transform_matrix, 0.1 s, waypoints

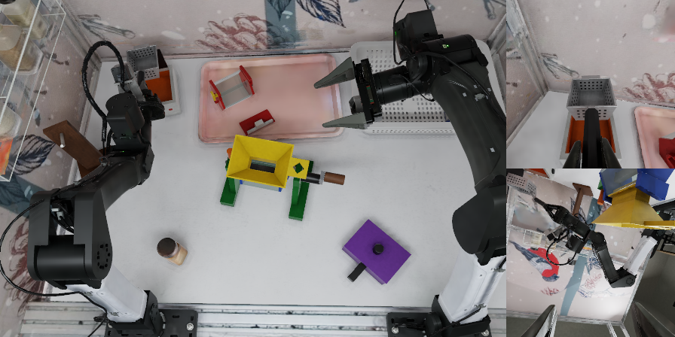R 371 -69 316, -11 95 -28, -93 -20 -32, 70. L 518 346 185, 95 19 -26, 20 -98 1, 17. Camera -11 7 905, 40 8 -91, 2 -100 -8
right matrix: 0.357 -0.928 -0.106 0.371 -0.227 -0.196 0.954 -0.069 -0.906 -0.317 -0.280 0.316; gripper: 0.070
left matrix: 0.251 0.201 0.947 0.518 0.060 -0.980 0.192 0.346 0.966 0.009 -0.258 0.185; gripper: 0.017

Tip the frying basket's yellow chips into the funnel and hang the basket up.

right matrix: 0.349 -0.931 -0.104 0.371 -0.233 -0.194 0.953 -0.069 -0.908 -0.308 -0.285 0.317
left matrix: 0.250 0.199 0.948 0.520 0.060 -0.980 0.190 0.348 0.966 0.009 -0.257 0.179; gripper: 0.000
